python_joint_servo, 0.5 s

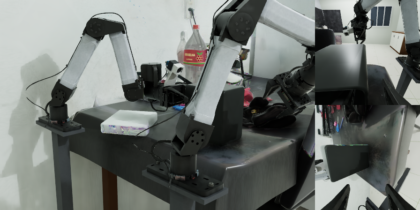R joints -28 111 88 -85 -44 -33, 324 -349 146, 14 72 -69, 2 -69 -72, 65. L joints -43 120 44 78 45 -2, 256 -93 135, 3 -100 2, -100 -3 0, 50. Camera -608 -892 401, 65 72 -24, 74 -67 0
right.servo_j([-0.486, 1.929, 1.532, -1.476, -0.770, -0.574])
right.gripper.move(0.065)
left.servo_j([-0.751, 2.097, 0.763, 1.354, 0.785, -0.027])
left.gripper.move(0.050)

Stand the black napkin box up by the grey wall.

left.servo_j([-0.768, 2.113, 0.779, 1.317, 0.726, -0.005])
left.gripper.move(0.000)
